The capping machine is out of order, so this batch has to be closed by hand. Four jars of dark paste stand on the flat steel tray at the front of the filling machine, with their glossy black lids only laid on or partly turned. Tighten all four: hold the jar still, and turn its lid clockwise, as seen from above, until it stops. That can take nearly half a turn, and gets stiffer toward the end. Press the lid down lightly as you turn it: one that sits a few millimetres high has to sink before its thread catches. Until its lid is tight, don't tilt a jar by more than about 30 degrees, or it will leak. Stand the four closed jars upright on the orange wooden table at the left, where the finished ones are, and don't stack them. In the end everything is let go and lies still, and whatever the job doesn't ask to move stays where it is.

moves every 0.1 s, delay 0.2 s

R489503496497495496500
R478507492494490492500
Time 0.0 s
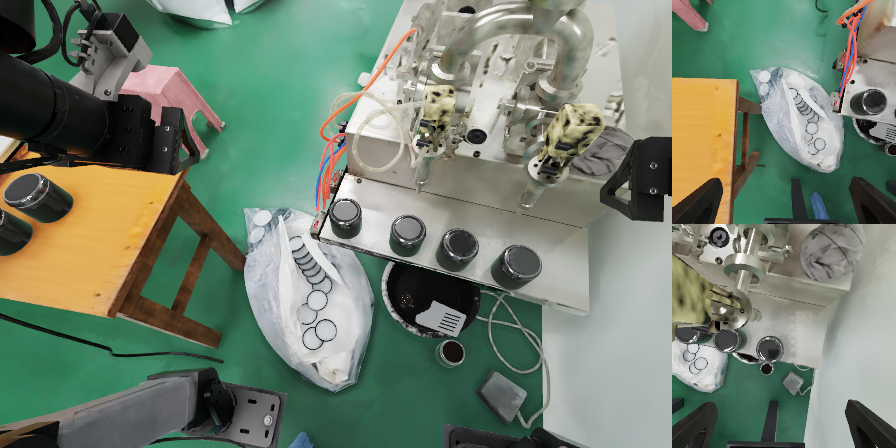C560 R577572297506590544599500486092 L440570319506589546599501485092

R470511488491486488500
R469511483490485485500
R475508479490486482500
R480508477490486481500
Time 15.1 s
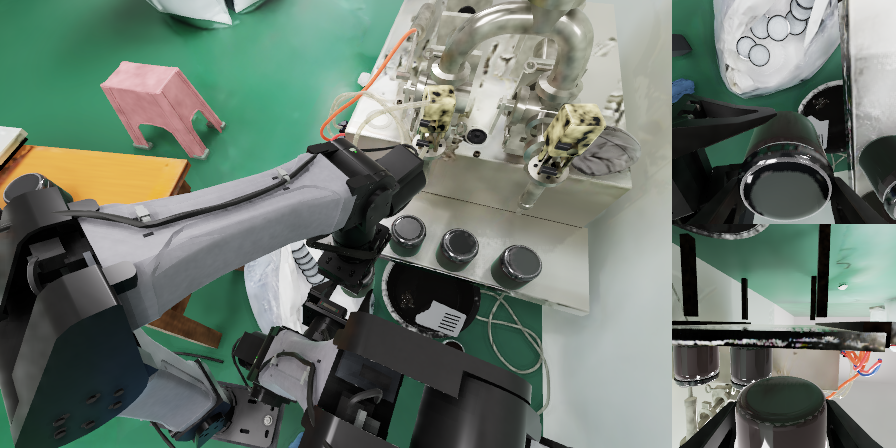C560 R498638298544534583411501546061 L499626299499600500555501584062

L500504499500520500490
L500504499500530500490
L500503500500539500490
L500503500500545500490
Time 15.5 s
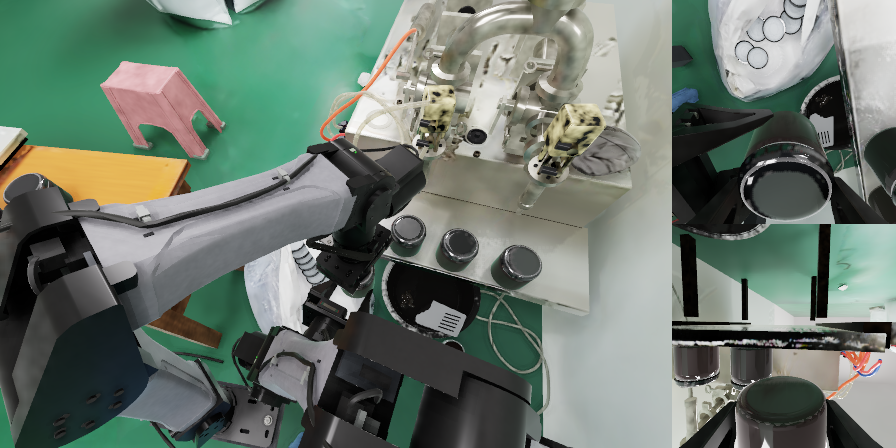C560 R498638298544534583411501546061 L499627299499600500565501576062

L499503499500548500490
L499502500500549500490
R500498501 L499502500500550500490
R500498501 L499502500500551500490
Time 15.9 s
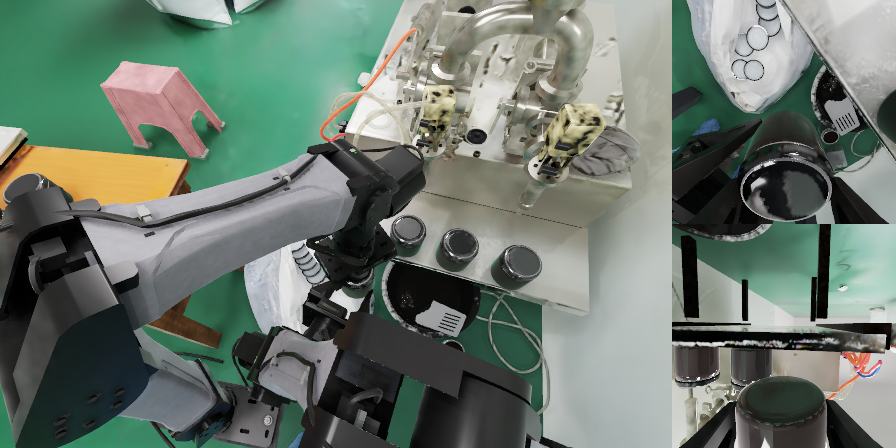C560 R498638298544535583411501547061 L499627300500600500587501549062

R500498501 L500502500500551500490
R500498501 L500502500500552500490
R501498501 L499502500500553501490
R501498500 L499502499500553501490
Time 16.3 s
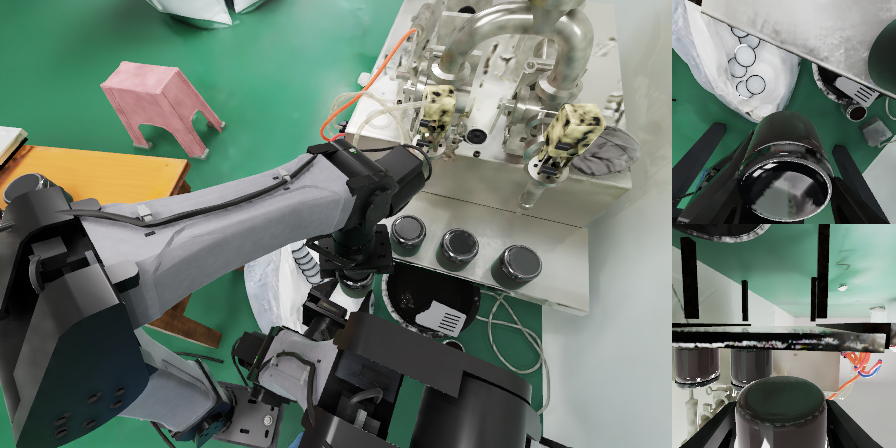C560 R498639298544535583412500547061 L499627300500600500600500499062

R501498500 L499502499500554501490
R502498500500499497490 L499502499500554501490
R502498500500499496490 L499502499500555501490
R502498500500499496490 L500500500500500500490
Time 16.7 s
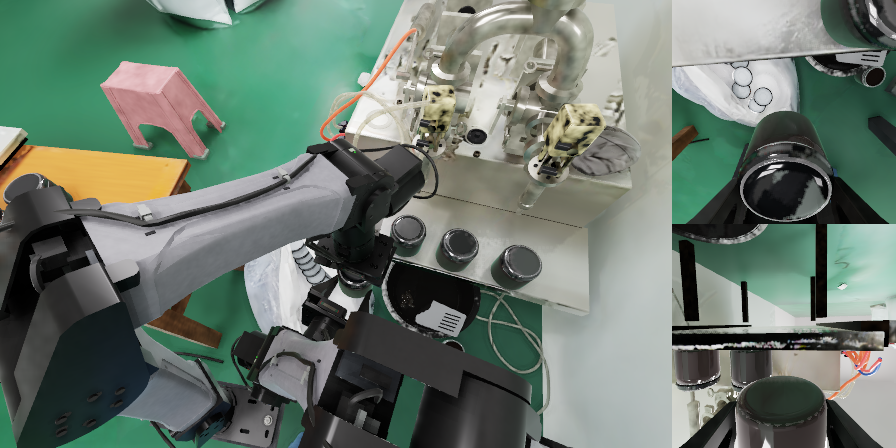C560 R498639298544535583412497547061 L499627300501600500590499457062

R501498499500499497490 L500500500500500500490
R500498499
R500498499
R500498499500499498532
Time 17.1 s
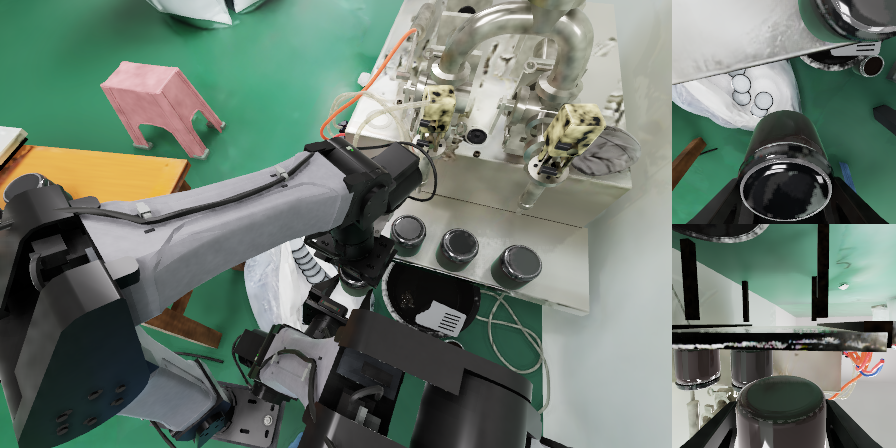C560 R499639299544535583412499548060 L500627301502600499585498448062

R500498499500499498532
R500503498498501501522
R500515496494503506500 L501496500
R501520495492504508500 L501495501
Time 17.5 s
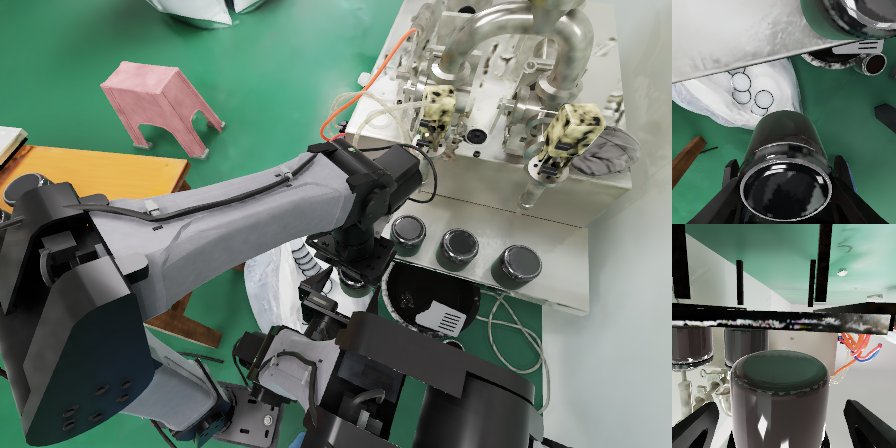C560 R499633300543525587410503544090 L499628300501600498585498448062

R501521494492504508500 L501495501
R501521494492504508500 L501495501
R501520495492503507500 L501496501
R501519495492503506500 L501484501
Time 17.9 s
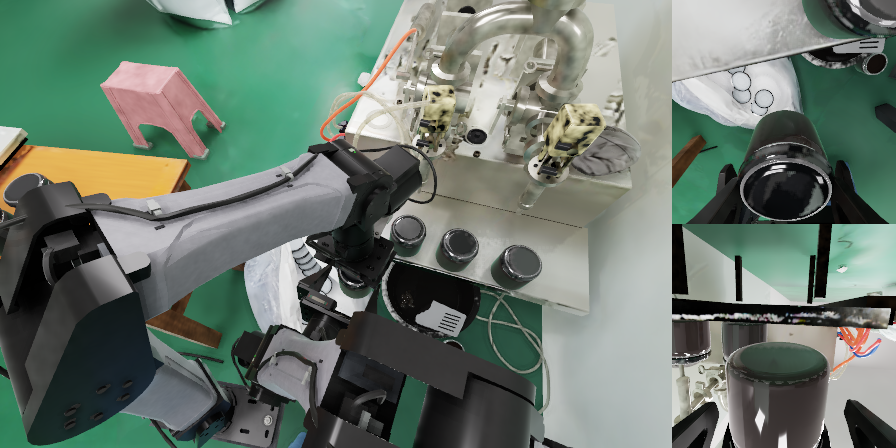C560 R498633300543525587410503544091 L499628300501600498585498448062

R501516496494502505500 L501472501
R501513497495502503500 L501457501
R502509498497501502500 L501446502
R502507498 L498447500
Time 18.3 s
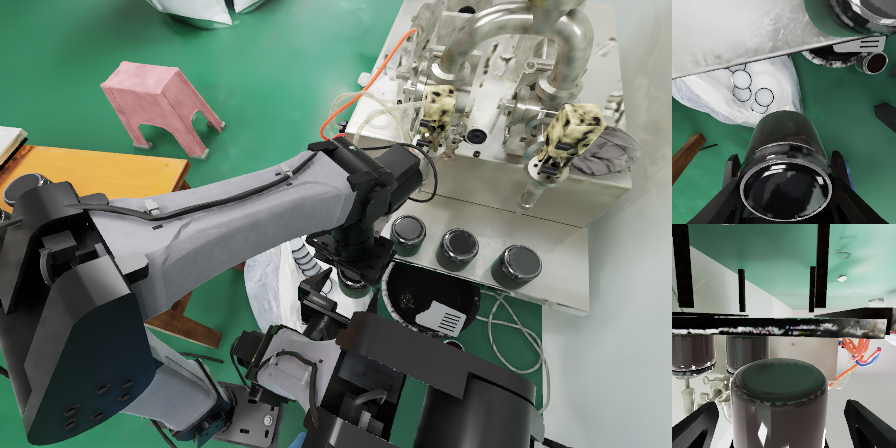C560 R498635299544531585411500546091 L499626300500600497586498449062

R505505501499502499500 L483452496501496500490
R508503503499502498500 L469458494500493502490
R509502503499502497500 L470468494499494502490
R510502504499503497500 L464471498500493502490
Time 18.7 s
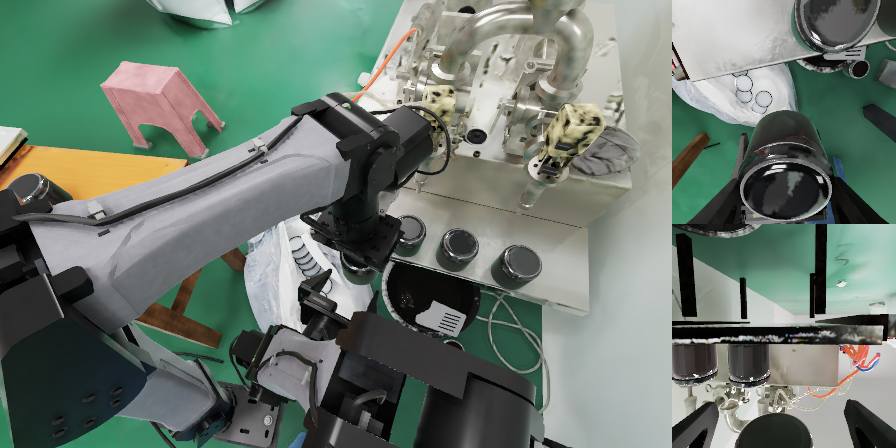C560 R498637299543534584412498547091 L501614302503600500586497449062

R512502505500504497500 L462475500501493501490
R514502507500505497500 L456475500502492500490
R515502507499505496500 L451476498502492501490
R514502507499504495500 L449480495501494502490
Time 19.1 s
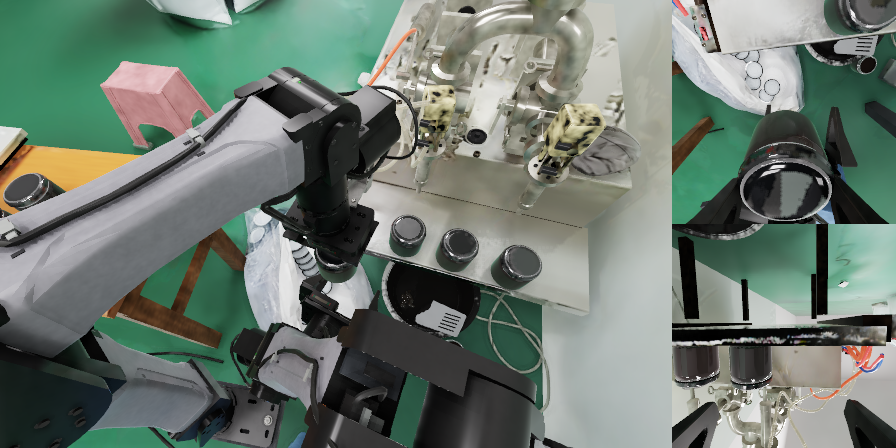C560 R499637299544534583412497548091 L490606301502600500590498458062

R514501507499504495500 L449484493499495503490
R513501506499504495500 L451486493498496503490
R513501506499504495500 L451486493498496503490
R513501506499504495500 L452485492499496503490
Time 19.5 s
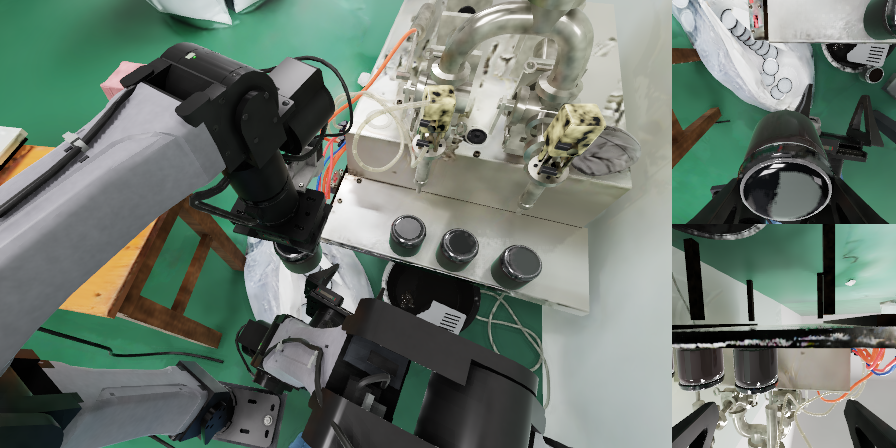C560 R501638301547534581414496551091 L476599302503600503595498468062

R513500507499504495500 L452485491499496503490
R512500507499504495500 L453484491502497502490
R512500507498504495500 L454484493505497501490
R511499506498504495500 L455483494507497501490
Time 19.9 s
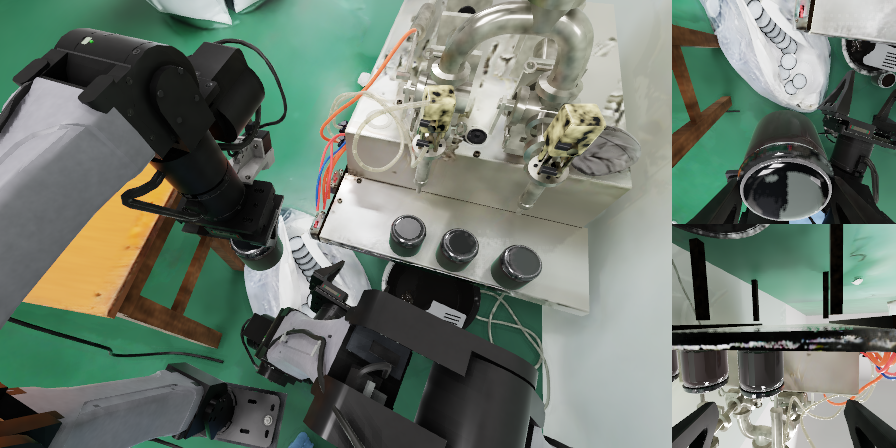C560 R503638302549534580416496554091 L463596302502600504597499477062

R510499506499504496500 L455484494508498502490
R510499506499504496500 L456485494507498503490
R510500506499504496500 L457485496507498503490
R511500506498503495500 L458485497506498504490
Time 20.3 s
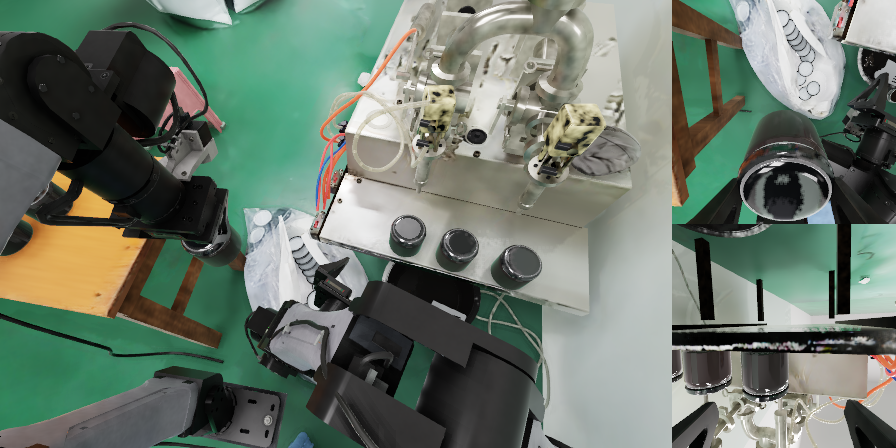C560 R505638304552534578418497557091 L447590301501599512599500488062

R510499506498503495500 L458484499506498504490
R510499505498503495500 L458484501506499505490
R509499505498503495500 L458484503505499505490
R509500505498503495500 L458488503503499504490
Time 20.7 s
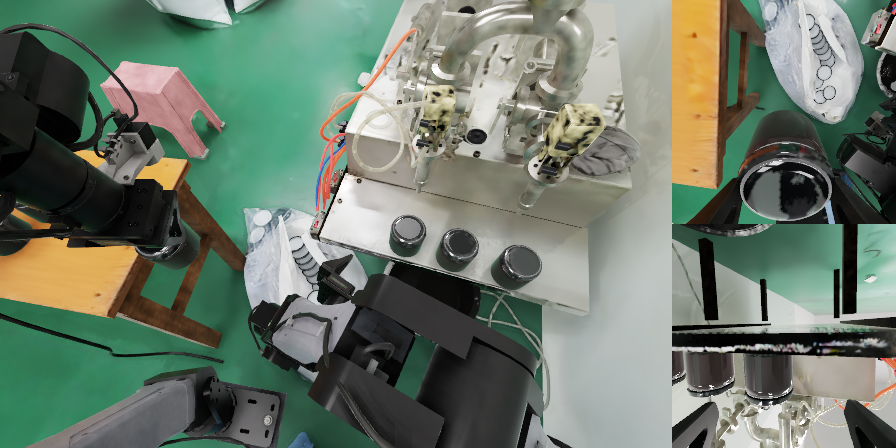C560 R507638305554534577419496559091 L433588299497599515600503498062

R510500505499503496500 L458491504501499504490
R510500505499503496500 L457495505500499503490
R510499505498503496500 L457495506499499502490
R509499505498503496500 L456494507500499502490
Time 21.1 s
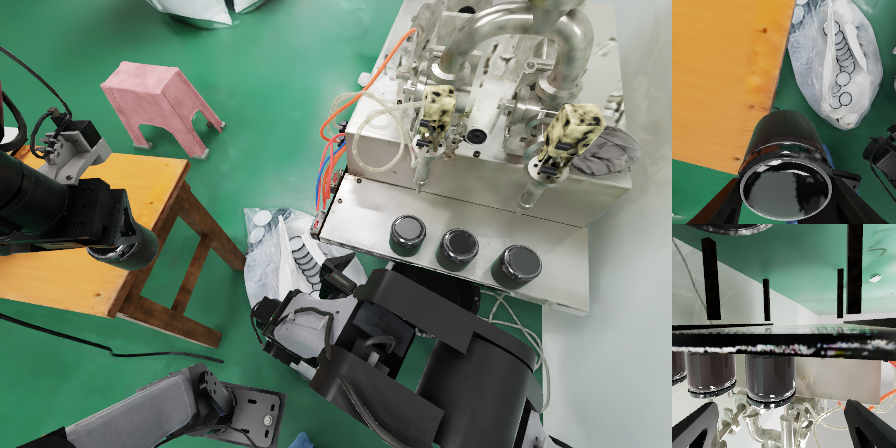C560 R508638306556534575420497560091 L419585298493598516600506507062

R509499505498503496500 L456493507501498502490
R509499505499503495500 L456494506501498502490
R509499505499503495500 L455494505501498502490
R509500505498503495500 L455495506501498502490
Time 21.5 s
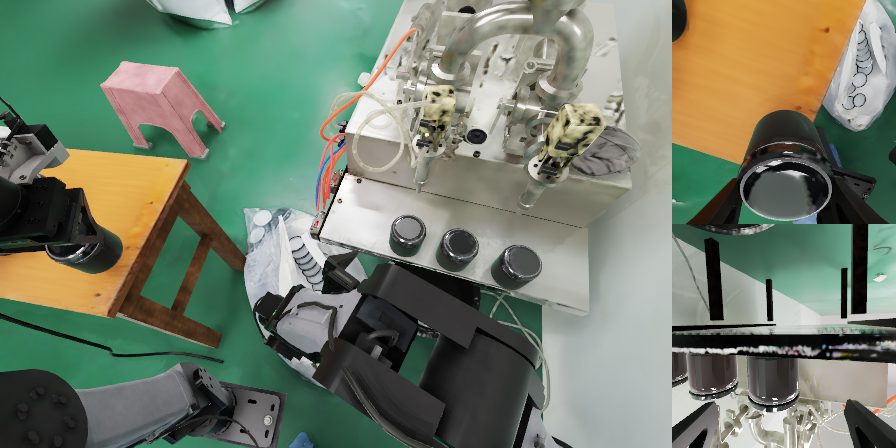C560 R509638307557535574422497562091 L405586298491599512599507514062

R509499505498502495500 L455496506502497501490
R508498504498502495500 L456496506502497501490
R508499504499502495500 L459496506503498502490
R507499504499502495500 L468496506503499502490
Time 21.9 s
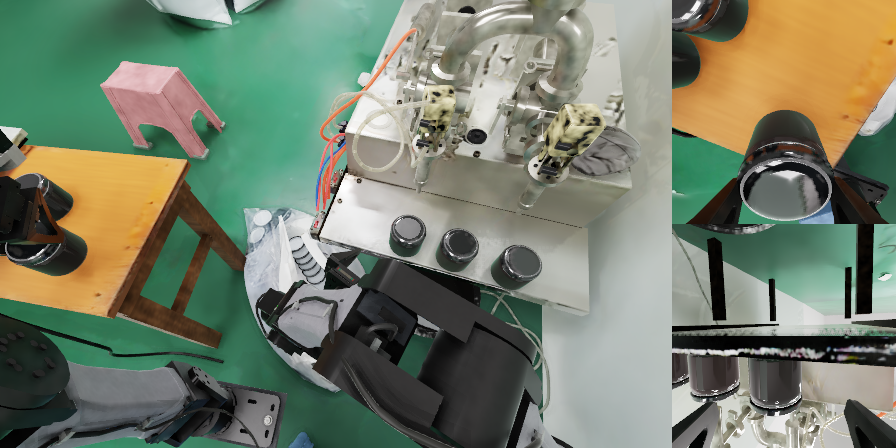C560 R510639307559535573423497564091 L391585297490599510597507522062

R507499504498502496500 L477502506501501500490
R507498504498502496500 L481506506500502498490
R507498503498502496500 L483509506500502497490
R507498503499501496500 L485509505500502497490
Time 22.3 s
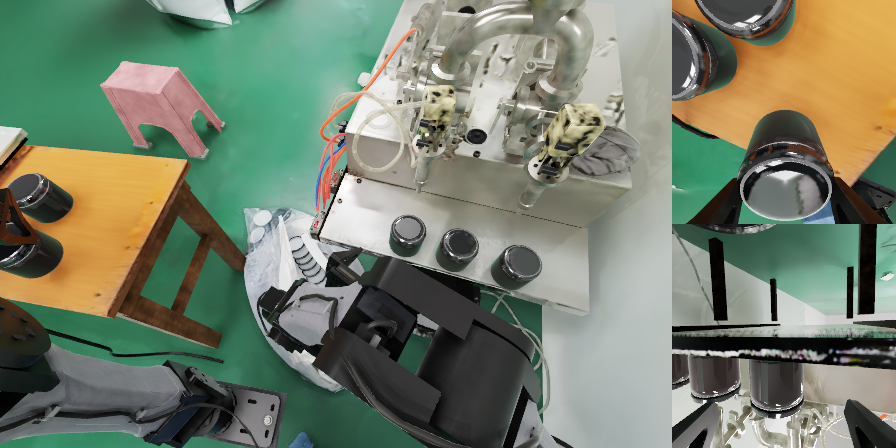C560 R511639308560535572424497564091 L383586297490599508596507526062

R506498503499501495500 L487506505
R505498503499501496500 L490502506502502499490
R505498502499501496500 L492502506502502499490
R505498503499501496500 L492504506
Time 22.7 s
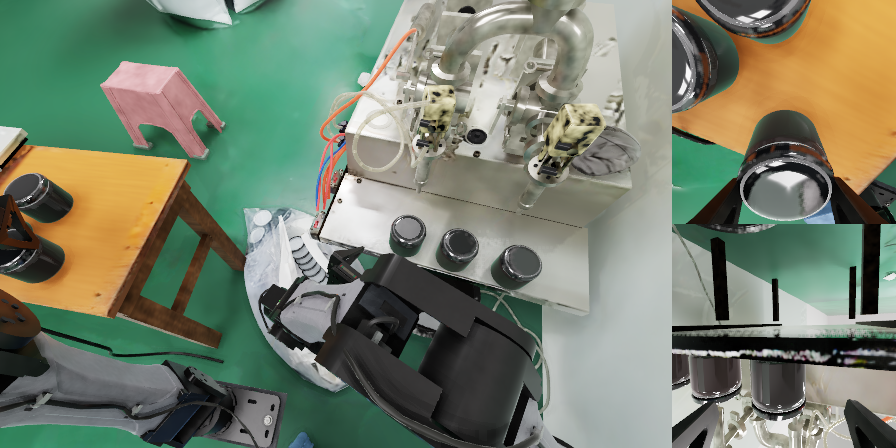C560 R512639308560535572424497565091 L380590297494600505597505526062

R505499502499501497500 L493506506501502498490
R504499502 L493507505
R502498501 L493507505
R501498501 L494505505
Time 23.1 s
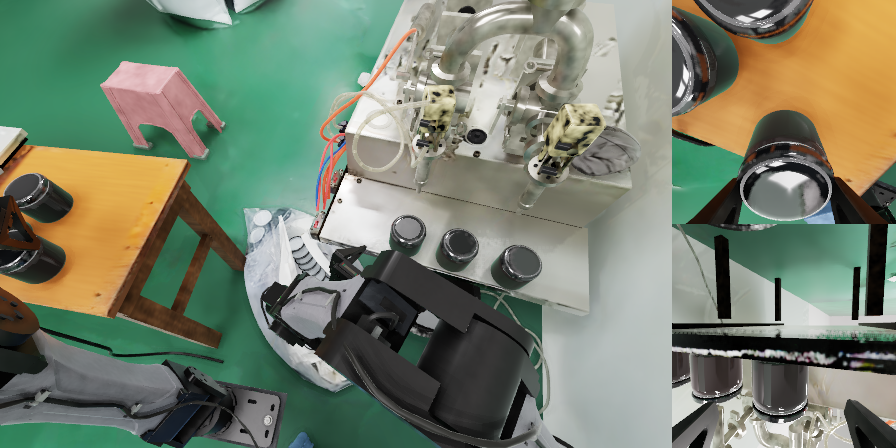C560 R513639309562534571425499566091 L380591297495600504597504525062

R501498501 L494504505
R501498501 L494504505
R501498501 L494504505
R501498501 L494504505
L495503504
L497502504
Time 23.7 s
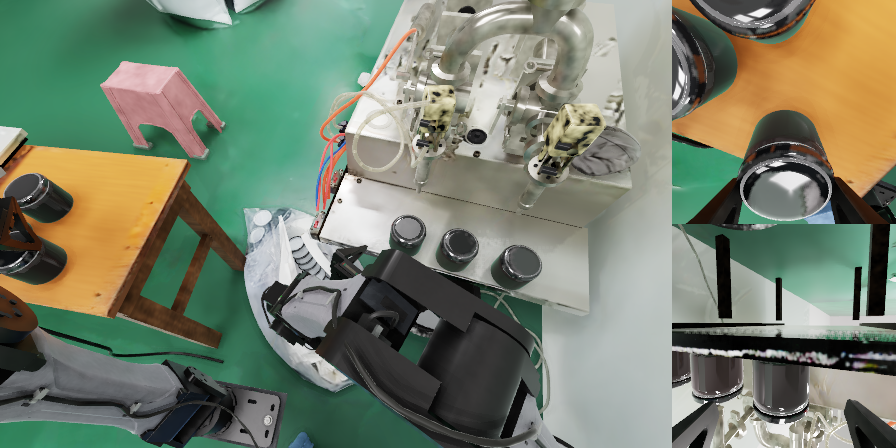C560 R513639309562534570425500566091 L380592297496600503597503525062

L498500504
L499499503
L499499502
hold
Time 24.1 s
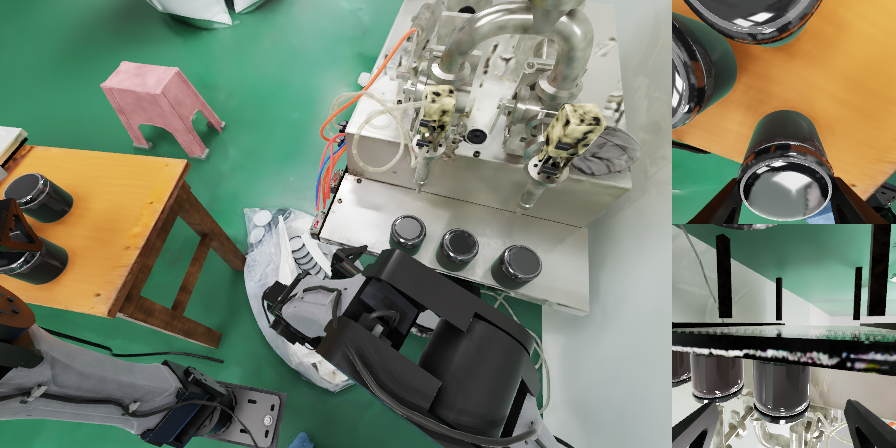C560 R513639309562534570425500566091 L379593298497600504597502524062

hold
hold
R507502508500502500500 L500499500500500500519
R514503515500503500500 L500499500500500500519
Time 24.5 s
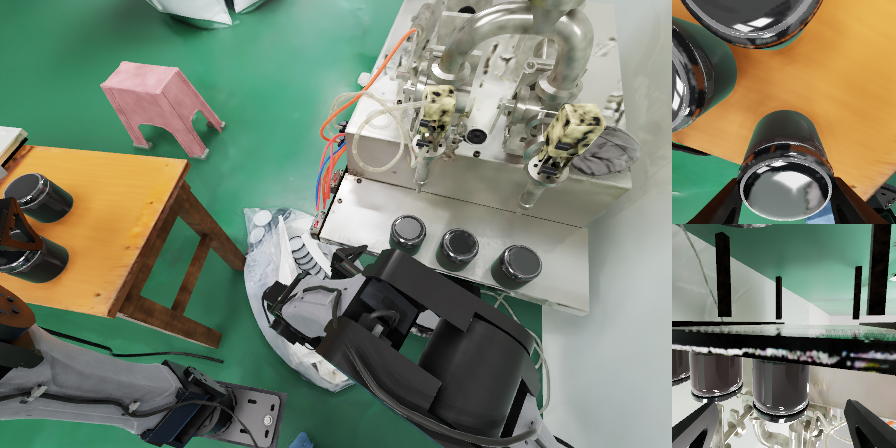C560 R513638309562534571425500566091 L379593298497600505597502524062

R519505521501504500500 L500499500500500500515
R519506524502504501500
R518507523502503502500 L501486500503500504500
R517507523502503502500 L501472500506500508500
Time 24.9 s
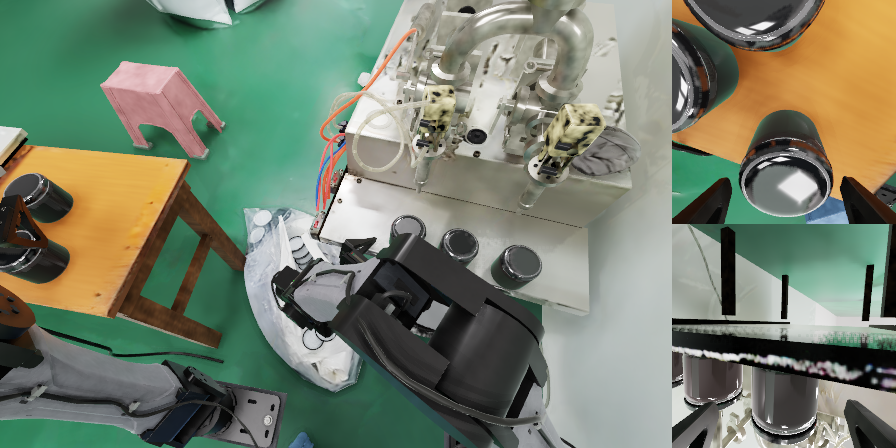C560 R518639313566533567428503570091 L379592298497600505597502524079

R514506520502502503500 L515467499508498509500
R510504518503502503500 L530466498508496508500
R503502511503500503500 L544474496507493505500
R499501506503499503500 L552488496504492501500
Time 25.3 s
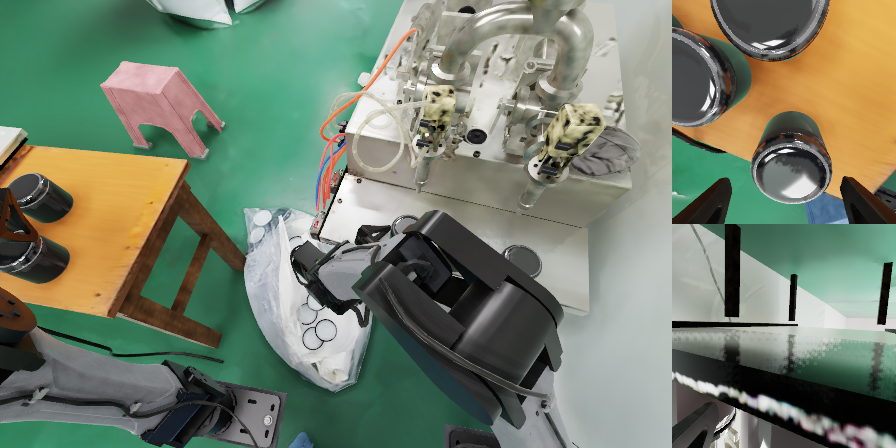C560 R525641320570533563432504573091 L378587299490599510597507525079

R497501503503499503460 L552503495500490496512
R498501501503499503460 L549510494498488494512
R498500501503500503473 L548513493497487494507
R498500500503500503483 L548514491497487494500
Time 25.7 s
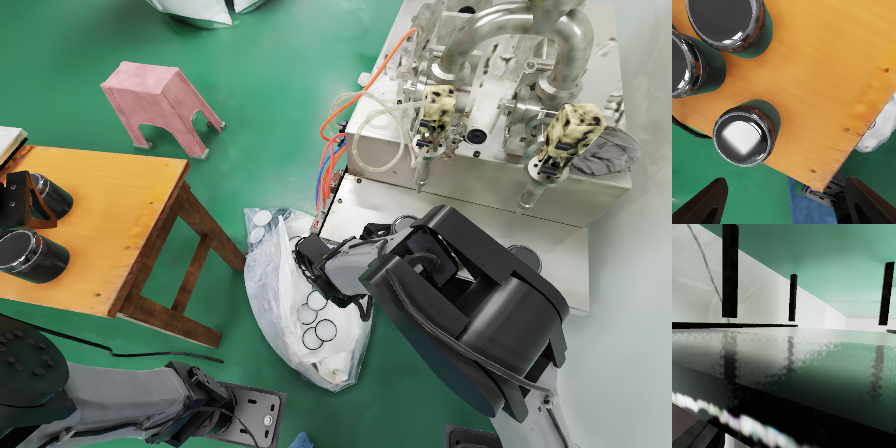C560 R526641322570534563432504573068 L392581300487598517595508529088

R495493497503500503483 L547513489496487495500
R492486494503499503483 L545513489496486496500
R485485488502496503490 L545514489495486496500
R480484483502494502490 L544515488495485496500
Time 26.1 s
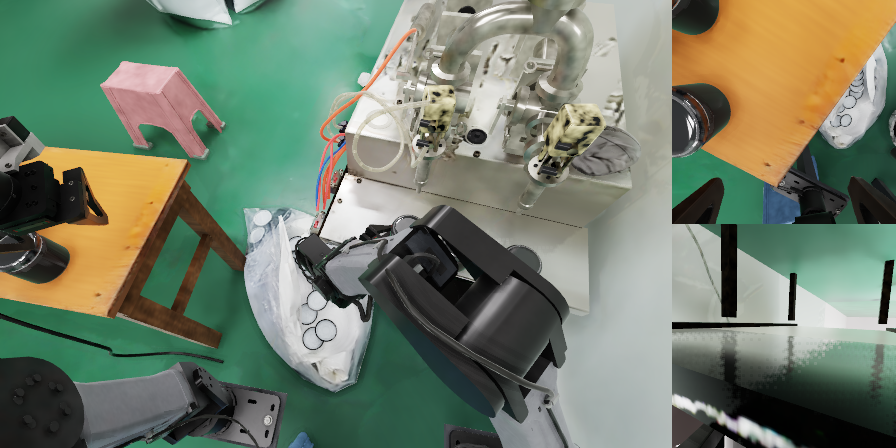C560 R526641322570533563432504573063 L407585301492598516593502535090

R475484480502491502490 L542515487494485497500
R475484481502491503490 L541515487494485498500
R478484483503492503490 L540516487493485499500
R479484485503493503490 L539516487493484500500
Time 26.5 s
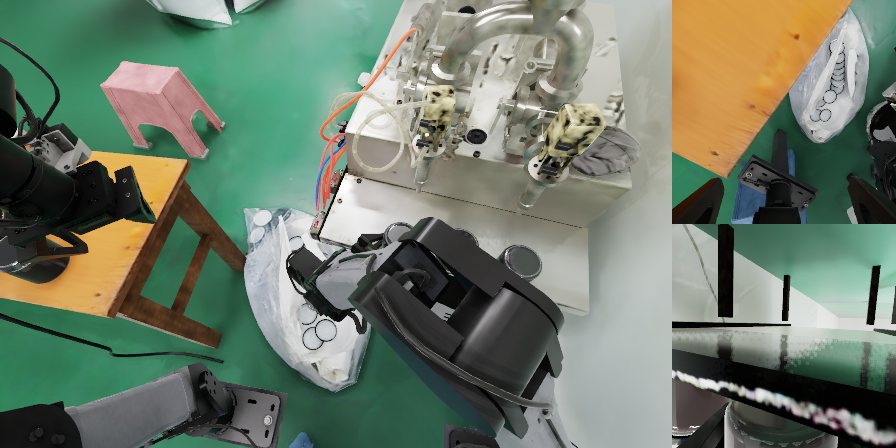C560 R522641318567533567428504570063 L420588301496599514591498541090

R480485486504493503490 L537516486492484501500
R480485486503493503490 L536515486492484501500
R481485486503494503490 L535515487493484502500
R481485487504494504490 L534516487494483503500
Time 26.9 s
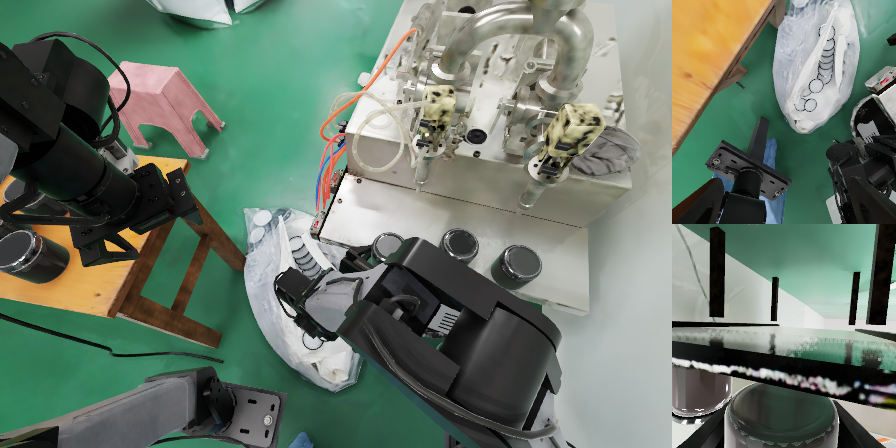C560 R516641313560534572422505562063 L437592301500600508587496549090

R482485487504494503490 L534518488495483504500
R484485487503494503490 L533518491496483504500
R485485489503495503490 L533518494497484504500
R485484489503495503490 L533519496498484504500
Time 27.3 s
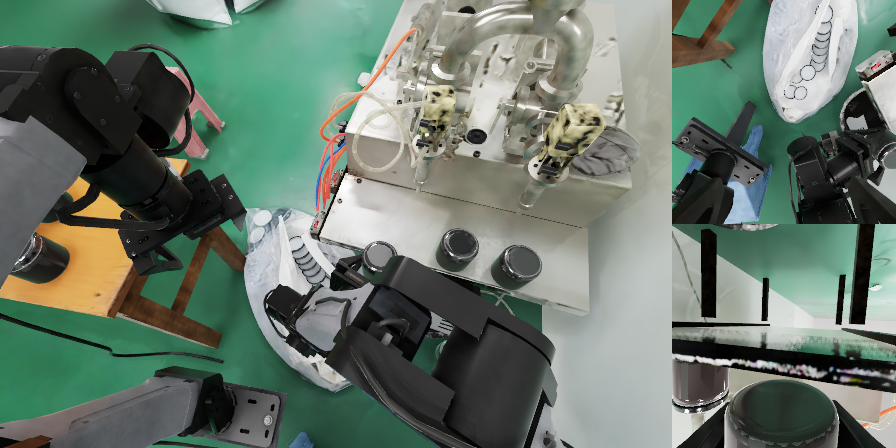C560 R511641309555534576418505557063 L451595298502600503582497557090

R485484490503495503490 L533521496498484504500
R486485489503495503490 L533521497498484504500
R487485489503496503490 L534520497498484504500
R487485490503496503490 L534520497498485504500
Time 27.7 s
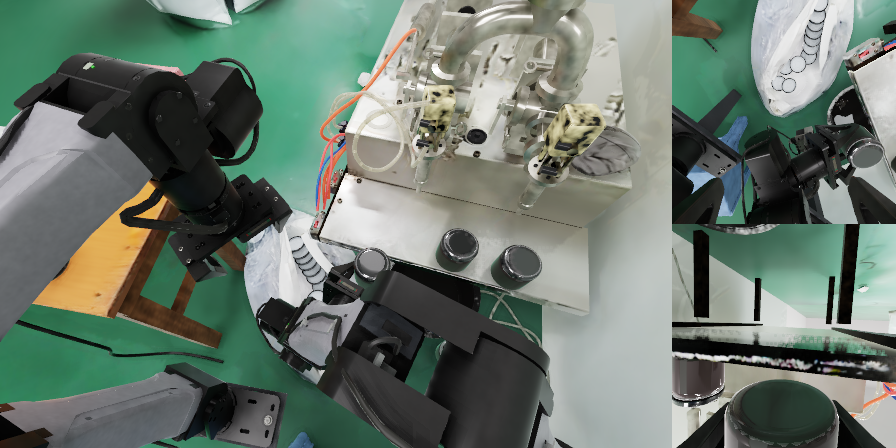C560 R507641306551534579415505553063 L464599298502600502577497564090

R488485491503496503490 L535519497499485504500
R488485491503496503490 L535518497500485503500
R489485491503497503490 L537516498500486503500
R489485491503497503490 L538515499501486502500
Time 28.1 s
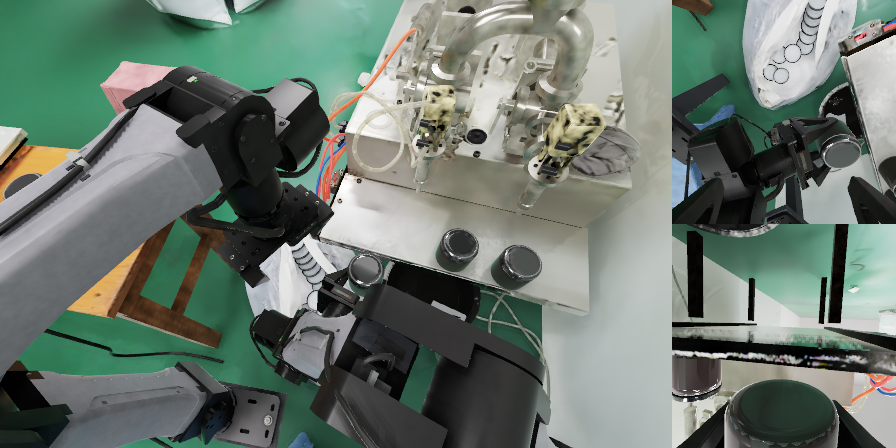C560 R505641304548534581413504550063 L475603298501600500571500570090

R489485492502498502490 L539513500501486502500
R489485492502498502490 L536512500502487501500
R490485495502499502490 L526509500502489501500
R490486496503499503490 L518512499501490501500
